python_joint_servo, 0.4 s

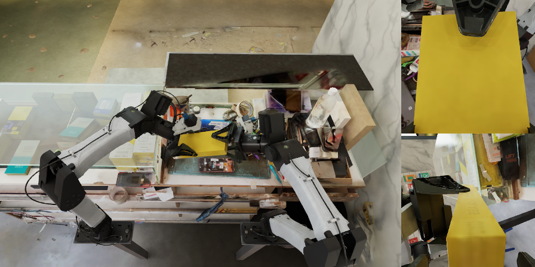R joints 17 59 59 -40 -49 59, 223 -110 298, 26 87 -42, -15 -40 -91, 82. L joints -38 93 83 -42 50 41, 238 -33 275, -14 -85 -50, -99 14 5, 86. Camera -173 -45 938, 56 0 -83, 1 -100 1
right.servo_j([0.289, 1.032, 1.024, -0.694, -0.863, 1.024])
right.gripper.move(0.082)
left.servo_j([-0.655, 1.617, 1.456, -0.737, 0.870, 0.712])
left.gripper.move(0.086)

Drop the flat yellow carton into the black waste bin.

right.gripper.move(0.060)
left.servo_j([-0.659, 1.621, 1.461, -0.739, 0.867, 0.713])
left.gripper.move(0.070)
